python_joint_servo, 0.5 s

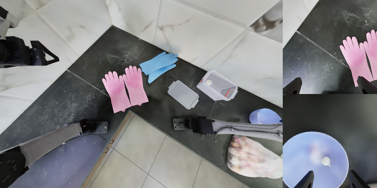R joints -96 134 129 -71 -10 -44, -22 -820 114, 15 -24 -96, -78 -62 3, 59. L joints 13 76 99 -84 7 10, 272 357 318, 47 0 -88, 3 -100 2, 92. Camera 55 5 566, 28 -3 -96, -4 -100 2
right.servo_j([-1.671, 2.344, 2.248, -1.237, -0.167, -0.763])
right.gripper.move(0.059)
left.servo_j([0.233, 1.327, 1.722, -1.472, 0.125, 0.170])
left.gripper.move(0.092)

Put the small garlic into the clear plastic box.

right.servo_j([-1.679, 2.374, 2.306, -1.286, -0.206, -0.793])
right.gripper.move(0.060)
